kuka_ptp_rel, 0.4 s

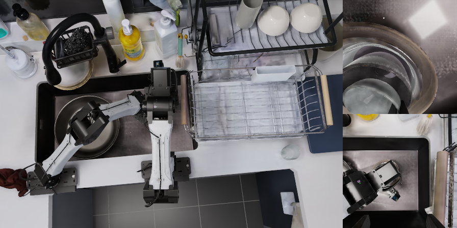R joints -5 63 79 -78 -2 -4, 234 -245 459, 46 -1 -89, -1 -100 0, 61. L joints -57 147 103 -43 -3 73, 264 -159 87, 7 -1 -100, -76 65 -6, 4. Camera -105 -261 1447, 26 -1 -97, -9 -100 -2

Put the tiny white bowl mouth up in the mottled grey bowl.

R: GRIP(59.9)
L: PTP_REL {A1 -0.06, A2 0.67, A3 0.17, A4 0.54, A5 -0.04, A6 -0.06}
L: GRIP(0.0)
